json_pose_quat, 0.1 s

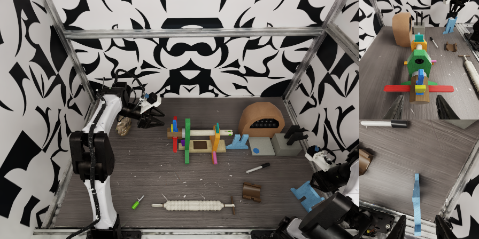R 167 -442 157, 19 5 -98, 35 -94 2, 38. L 402 135 236, 1 -91 -43, -100 -1 0, 43. Camera -126 59 882, 63 0 -78, 0 -100 0
{"right": {"position": [0.167, -0.442, 0.157], "rotation": [0.009, -0.979, -0.178, -0.100], "gripper": 0.038}, "left": {"position": [0.402, 0.135, 0.236], "rotation": [0.377, 0.600, -0.594, 0.382], "gripper": 0.043}}

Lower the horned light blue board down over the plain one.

{"right": {"position": [0.160, -0.441, 0.155], "rotation": [0.022, -0.975, -0.195, -0.108], "gripper": 0.037}, "left": {"position": [0.402, 0.135, 0.237], "rotation": [0.376, 0.600, -0.594, 0.382], "gripper": 0.044}}
